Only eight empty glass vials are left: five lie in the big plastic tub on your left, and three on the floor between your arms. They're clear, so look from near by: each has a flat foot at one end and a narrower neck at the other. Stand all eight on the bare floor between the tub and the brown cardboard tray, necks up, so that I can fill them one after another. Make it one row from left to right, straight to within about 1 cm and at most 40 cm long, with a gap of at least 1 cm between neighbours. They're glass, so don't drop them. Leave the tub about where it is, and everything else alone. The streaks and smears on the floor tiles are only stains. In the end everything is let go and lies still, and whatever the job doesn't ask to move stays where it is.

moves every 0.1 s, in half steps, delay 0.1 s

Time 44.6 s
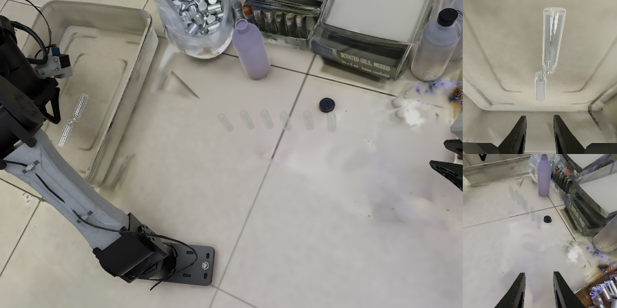C566 R534637293435551557565499576033 L354660332491593463596498471033

R500496502 L495508494
R500496500 L495508494
R498496500 L497506494
R500496500 L498504496
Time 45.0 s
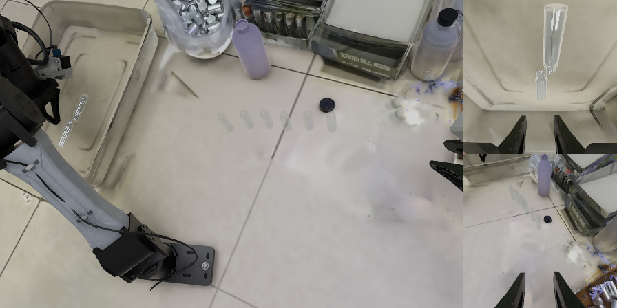C566 R534637293435551557565499576033 L353660332490592462595498470033

R500496502 L498502496
R500496502
R500496500
R498496500
R500496500
hold
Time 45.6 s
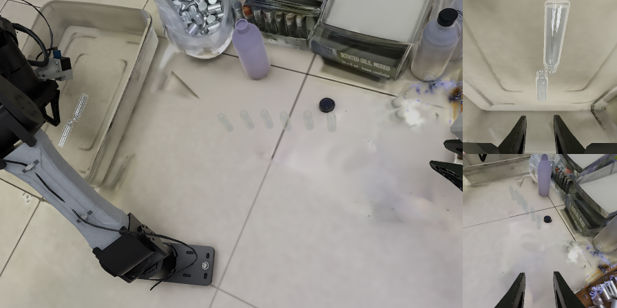C566 R534637293435551557565499576033 L353661331491592461595497470033

hold
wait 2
L507518505
L513534509
L515550506
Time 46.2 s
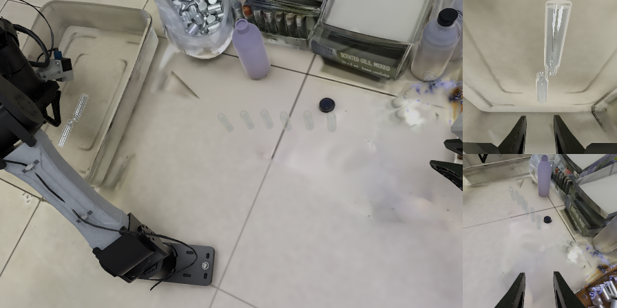C566 R534637293435550557565499576033 L353662331491592462595497470033

L515558506
L510552503
L506540499
L506520501
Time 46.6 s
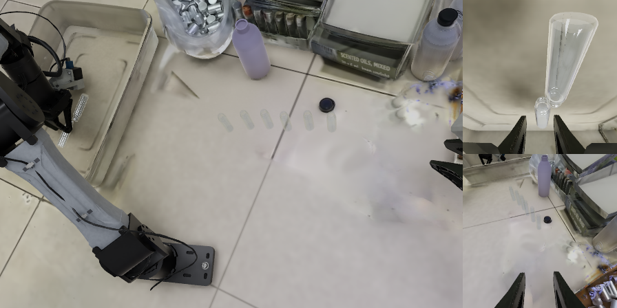C566 R534637293435550557565499576033 L353673331491592461596497471033

L506506503
L507500505
L507500505
L507500505
L507500505
L505498506
L505498506
L503500506502500500476
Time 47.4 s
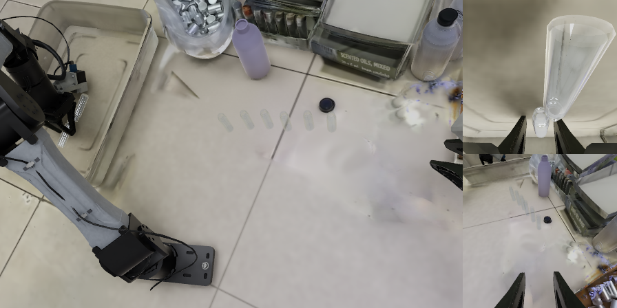C566 R534637293435550557565499576033 L353674331491591461596497471033

L503500506502500500476
L502500504502500500489
L502500502502500500493
L497474508504500502493
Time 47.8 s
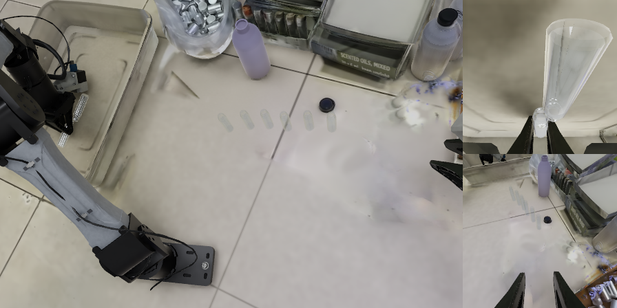C566 R534637293435550557565499576033 L353674331491591461596497471016

L493450513507500505493
L494420515511500505490
L496396517513500505490
L515372512523498503490
L534352512534496502490
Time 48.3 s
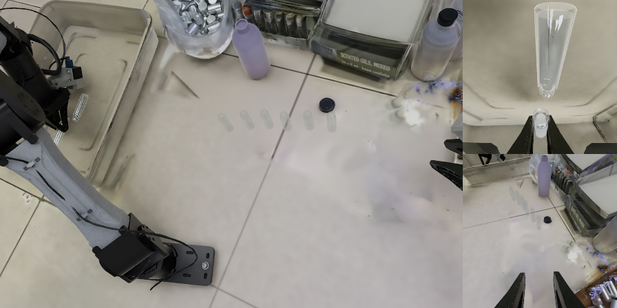C566 R534637293435550557565499576033 L355665330493591459596495471016

L580354509558492493490
L617372503573492484490
L657404496585496472490
L675428498590500464490
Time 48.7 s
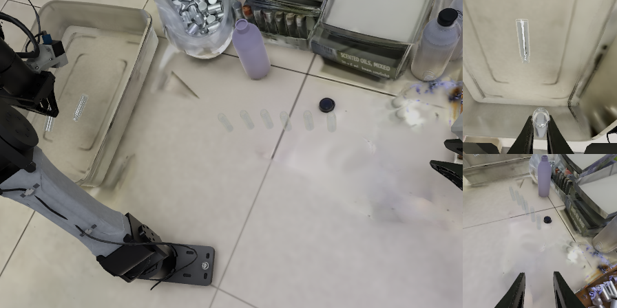C566 R534637293435550557565499576033 L369646330495600492596503473016

L689448495591510453490
L693456496591518449490
L697464494588530446490
L701470493586542444490
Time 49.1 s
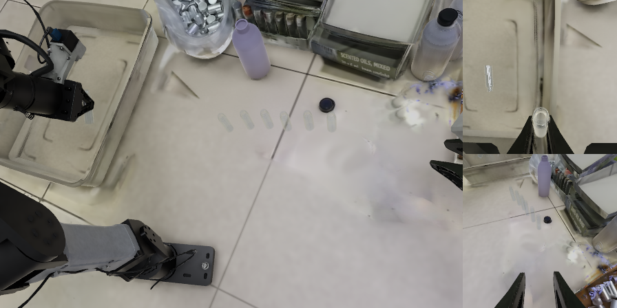C566 R534637293435550557565499576033 L397641329513590541594501467016

L700482487580556443490
L697492482574566441490
L674516476558568445490
L650538471543566451490
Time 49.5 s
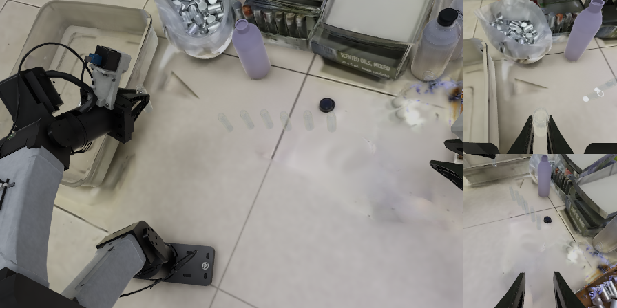C566 R534637293435550557565499576033 L425643330547558566580504440016

L607556470524552463490
L575568469511538473490
L545566475504524481490
L530562479498516486490
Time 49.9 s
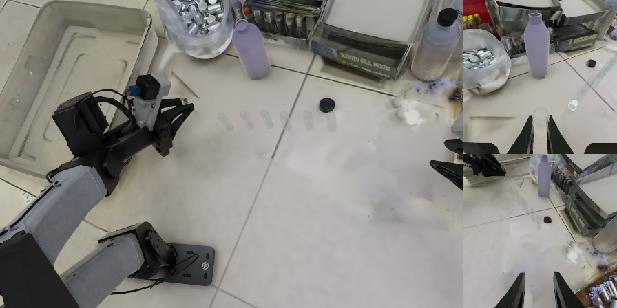C566 R534637293435550557565499576033 L438655328568542561565504424016

L518550484497510490490
L513542488497508492490
L509532491499506494490
L505526491
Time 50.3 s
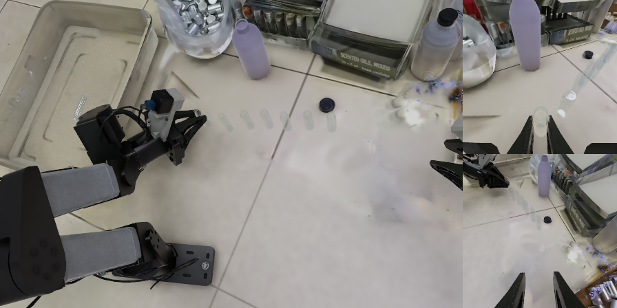C566 R534637293435550557565499576033 L439663327570541558564501423016

L505514491
L505502493
L504494496
L504494496
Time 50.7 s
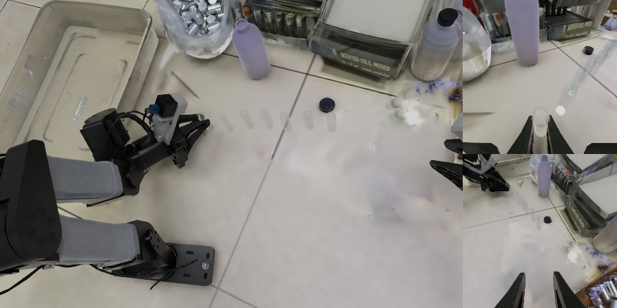C566 R534637293435550557565499576033 L440666327571541558563500422016

L504494496
L504494496
L502494498
L502496498
hold
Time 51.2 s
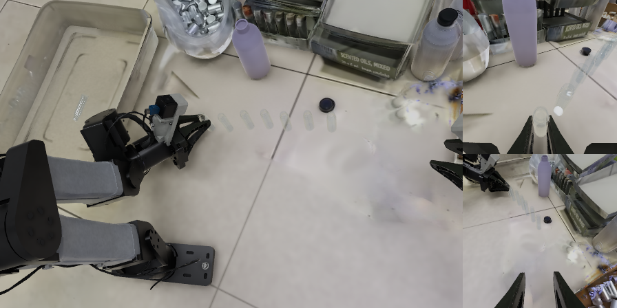C566 R534637293435550557565499576033 L441665326572540557562499422016

hold
hold
hold
L498504502
L498510502
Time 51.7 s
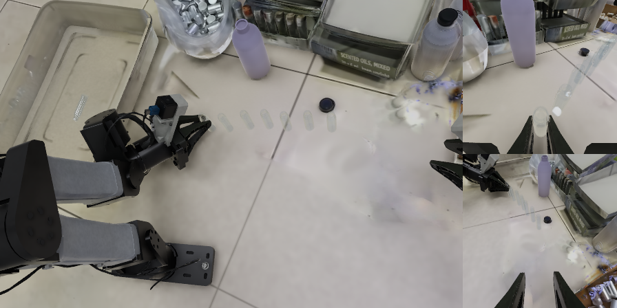C566 R534637293435550557565499576033 L441665326573539557562500421016

L500510498
L500510496
L500506498498498500518
L500506500498498500518
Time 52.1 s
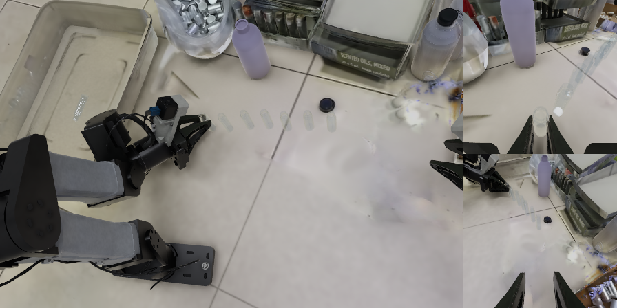C566 R534637293435550557565499576033 L441666326573539557561501421020

L500506498496498500512
L498508498
L492490503498496500500
L487472508502494502500
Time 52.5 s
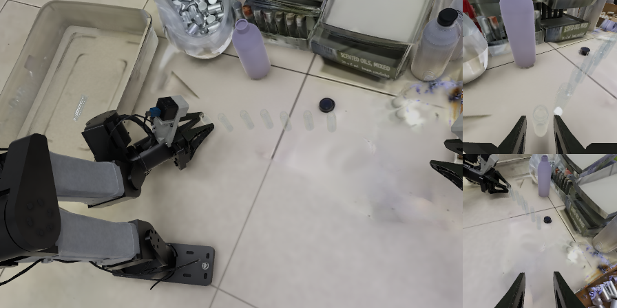C566 R534637293435550557565499576033 L441666326573539556561500421032

L483448514510492503500
L478432519515490504500
L474422515511488505500
L469408514511486505500
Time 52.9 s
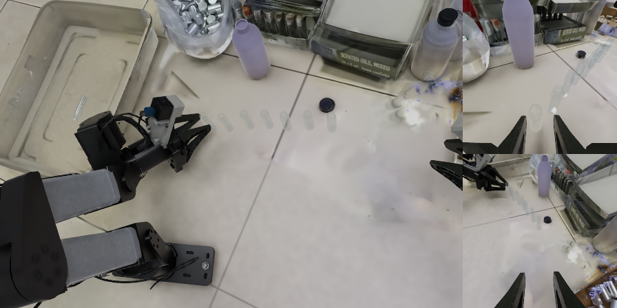C566 R534637293435550557565499576033 L440662324572540557563497423032

L450388518513478509500
L436378517514472513500
L398392528510460517500
L369412537504452520500
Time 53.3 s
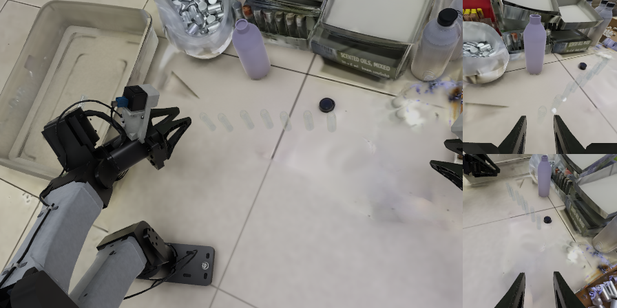C566 R534637293435550557565499576033 L433648323564542564572495431032

L344448544497450523500
L334472547493452523500
L330494547489460523500
L330508543484466522500
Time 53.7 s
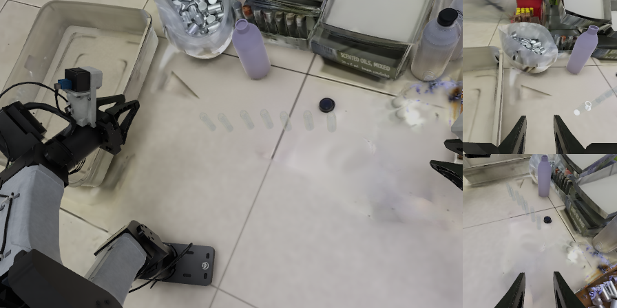C566 R534637293435550557565499576033 L406642330539551577590496457032

L330514545485474524500
L332518545482480522500
L334526543482484520500
L336532541482488520500
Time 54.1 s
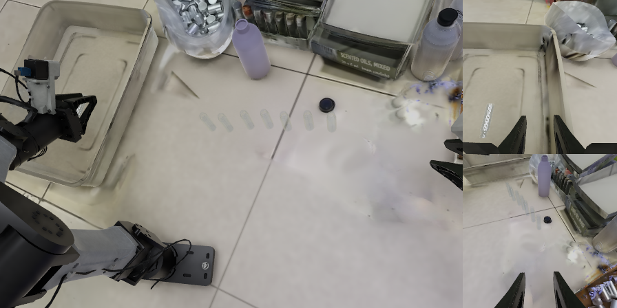C566 R534637293435550557565499576033 L383646336527560575595496468032

L359542534484494518500
L381548530486496518500
L432550518491500513500
L469548510495502507500
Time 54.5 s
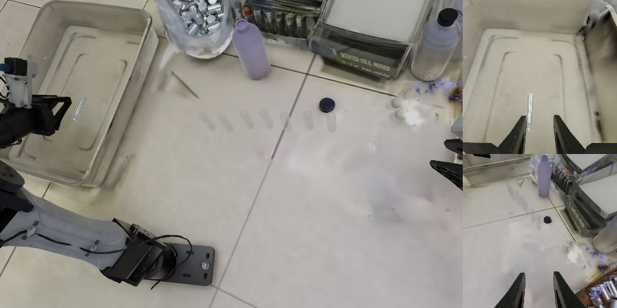C566 R534637293435550557565499576033 L363656342522568569596497473032

L486526504499502506500
L490512503
L492504501
L494504499
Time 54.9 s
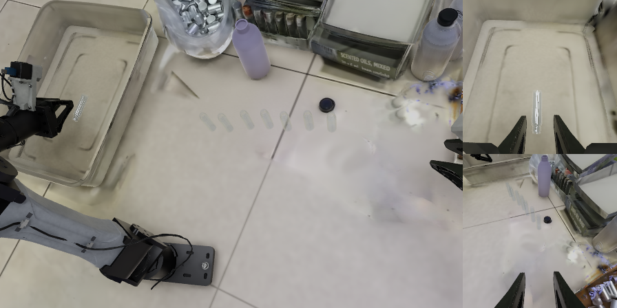C566 R534637293435550557565499576033 L361660343522569569596498472032

L494504499
L494504499
L494504499
L496504500
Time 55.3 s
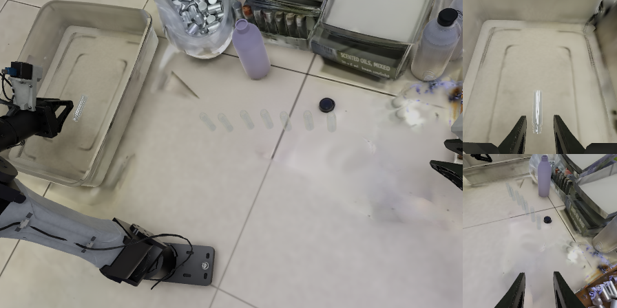C566 R534637293435550557565499576033 L360660343521570568596499472032

L496502500
hold
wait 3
L498514502500502500500
L496532504502504500500
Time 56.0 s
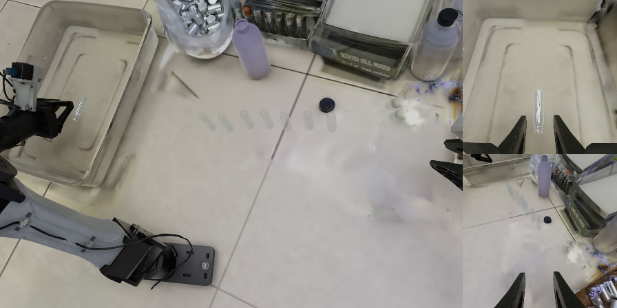C566 R534637293435550557565499576033 L360661343521570568596499472032

L498550504
L502558500
L509552495
L509544493
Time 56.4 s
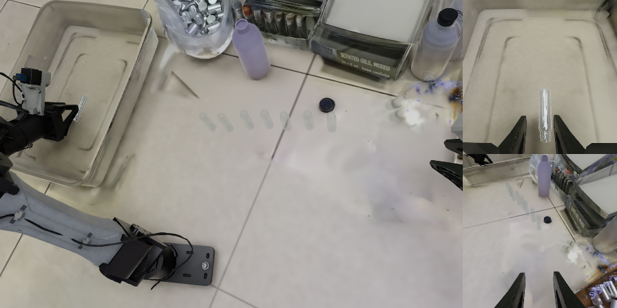C566 R534637293435550557565499576033 L358669344520570569596501471032

L509524495
L508512497
L508502497
L508502497
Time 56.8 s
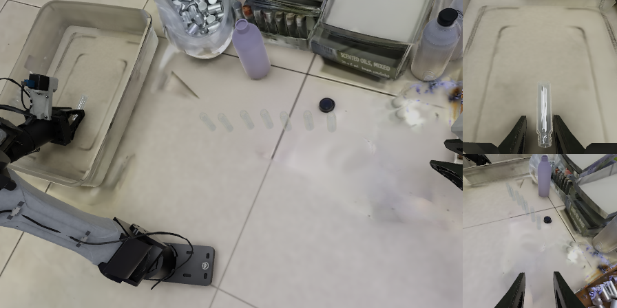C566 R534637293435550557565499576033 L359673343521570568596500470032

L508502497
L508502497
L508500499
L506498499
L504500500500502498476
L502500500500502500476
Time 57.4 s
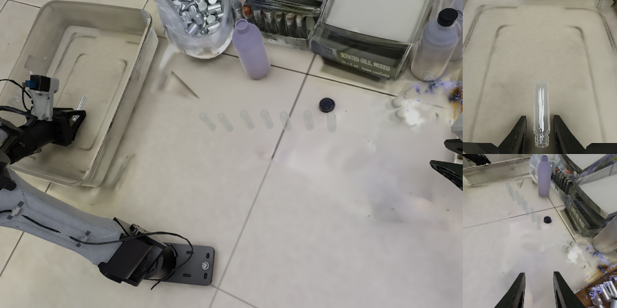C566 R534637293435550557565499576033 L359673343522570568595500470026

L502500500500500500489
L500500500500500498493
L494476505502500502493
L489452511504500504493
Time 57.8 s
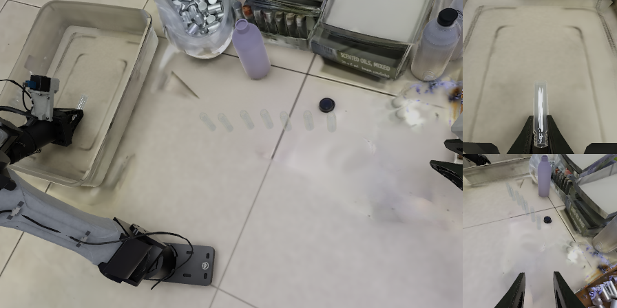C566 R534637293435550557565499576033 L360673343523570568595499470016

L499424512502492498490
L508398513499486494490
L531386509493470475490
L551390502485454457490
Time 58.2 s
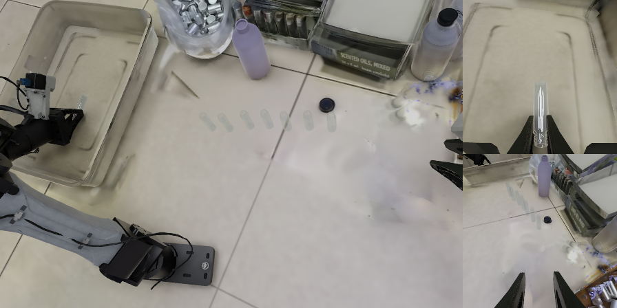C566 R534637293435550557565499576033 L363667341526570566596489474016

L572400498477440438490
L583412491469428425490
L591424486461422418490
L595430483456420414490
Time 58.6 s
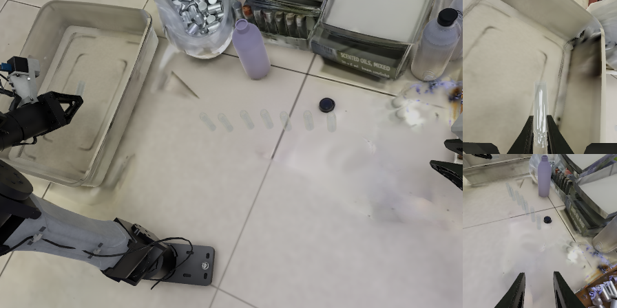C566 R534637293435550557565499576033 L377651339532570564588452508016

L593436483454418417490
L593440481451418419490
L593444481447418420490
L591446482445420422490
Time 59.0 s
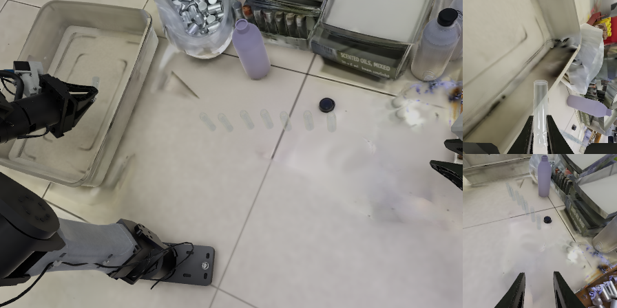C566 R534637293435550557565499576033 L392643337539570560556430545016

L589448482441422424490
L589448482440422428490
L587454484436424433490
L585456486434426437490
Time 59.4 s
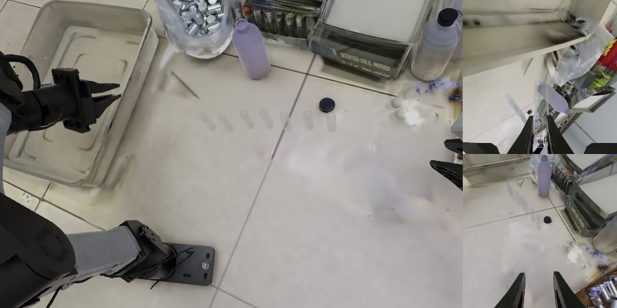C566 R534637293435550557565499576033 L409637333549570552506438578016

L583482485431428441490
L584502480427430446490
L570548480433438457490
L554588482440446467490
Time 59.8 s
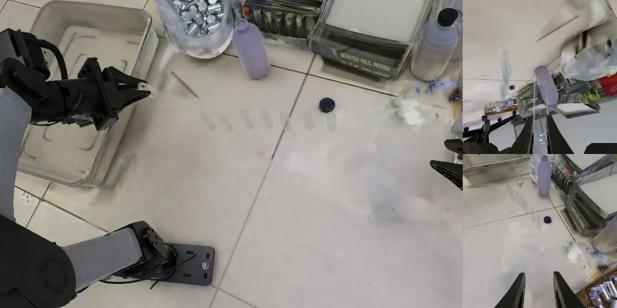C566 R534637293435550557565499576033 L426638330558570541463477590016

L530604484453460479490
L515604488466472488490
L505592491479482496490
L503578492486490502490
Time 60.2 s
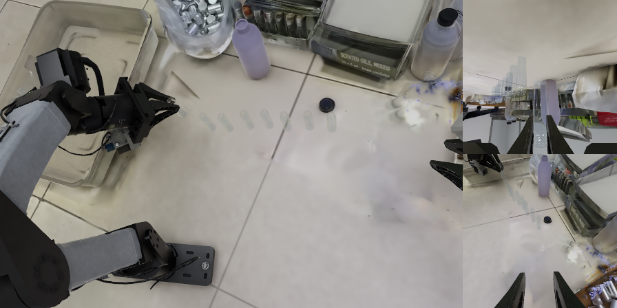C566 R534637293435550557565499576033 L430655328559571538448497586016

L499560494490494503490
L496550496494494503490
L496532496496496504490
L498516496494496505490
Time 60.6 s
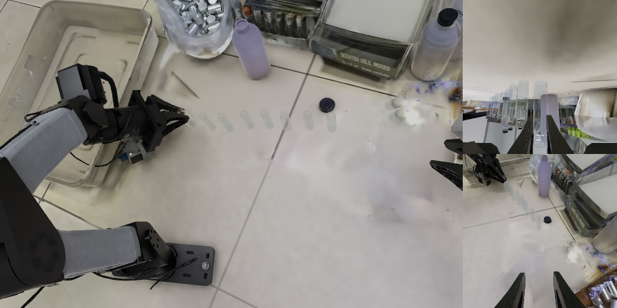C566 R534637293435550557565499576033 L430662328559571538447499585016

L496506500496498504490
L496504502498496504490
L496504502498498504490
L496502500
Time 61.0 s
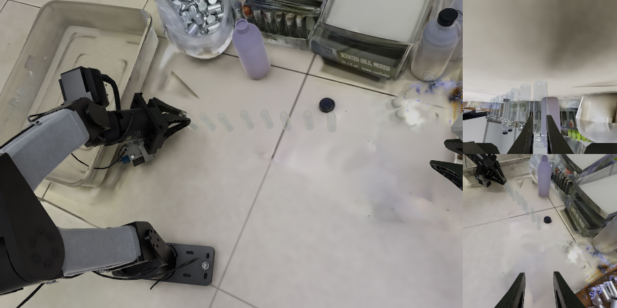C566 R534637293435550557565499576033 L430664327559571537447500585016

L496502500
L496502500
hold
hold
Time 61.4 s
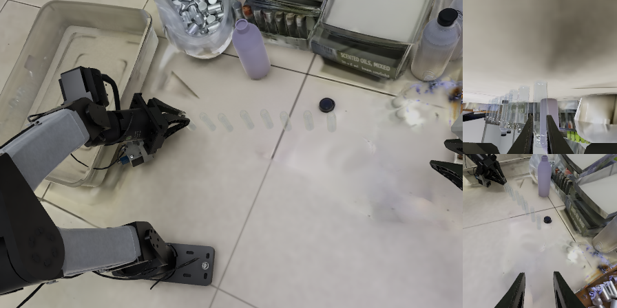C566 R534637293435550557565499576033 L429664327558573537446500584016

hold
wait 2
L502502502
L502508502
L500508500
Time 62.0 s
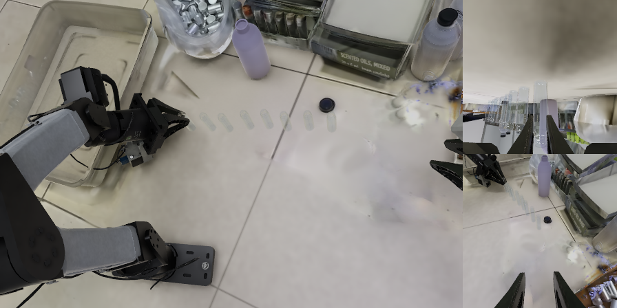C566 R534637293435550557565499576033 L429664328557573538446499584016

L502508496
L502508496498500500518
L502510496498500500518
L502510496498500500512
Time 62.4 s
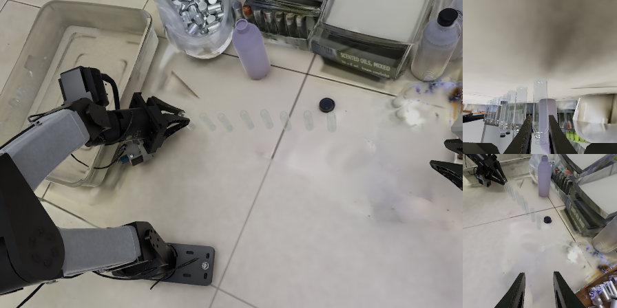C566 R534637293435550557565499576033 L429664328557573538446499584032

L502508496
L492484501502496500500
L483462506506492501500
L472434501506488503500
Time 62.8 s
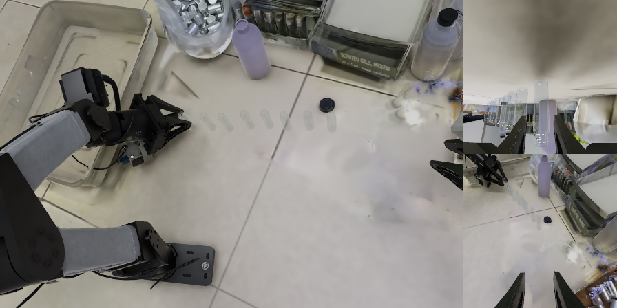C566 R534637293435550557565499576033 L429664327557573537445500584032

L464412500510486503500
L449386498513486505500
L441372491515490506500
L437378491517504506500
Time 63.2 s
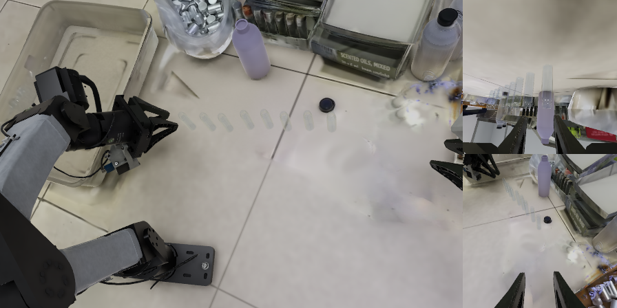C566 R534637293435550557565499576033 L425653322555574538439505579032

L437392491519518506500
L457426493519524504500
L473456497519524504500
L488474503519518504500
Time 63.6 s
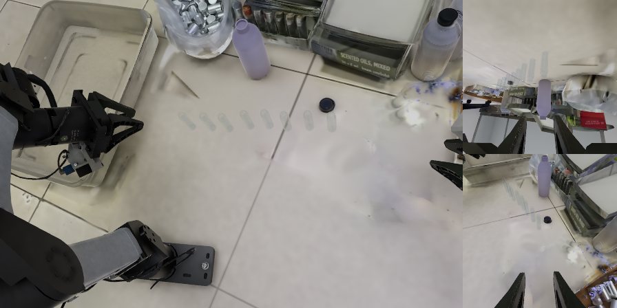C566 R534637293435550557565499576033 L416640318556575536441506580032

L491478509517512504500
L491480511514506502500
L493480511510502501500
L493480511510502499500
